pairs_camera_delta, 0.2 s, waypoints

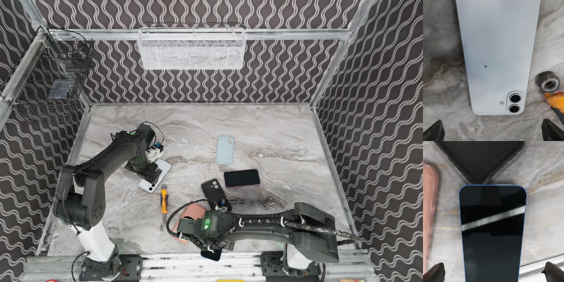R 17 323 837, 6 36 93, 96 23 -16, 88. L -257 138 952, -3 56 82, 87 42 -26, 89. Camera 935, 2 -55 -83

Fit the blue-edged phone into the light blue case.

R: position x=-2 y=+8 z=+15 rotation rx=+2.1 ry=-0.3 rz=+1.2 grip=+1 | L: position x=+0 y=+0 z=+0 rotation rx=+0.0 ry=+0.0 rz=+0.0 grip=-1
